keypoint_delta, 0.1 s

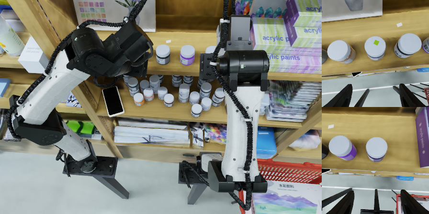R 142 514 424, 2 77 64, 100 1 -4, 69. L -106 515 456, 12 73 68, 98 2 -19, 70. Camera 946, -4 87 50, 100 4 0

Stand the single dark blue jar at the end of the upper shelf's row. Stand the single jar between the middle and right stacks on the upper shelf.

R500501503496502498505502497 L495497497506499501497500502
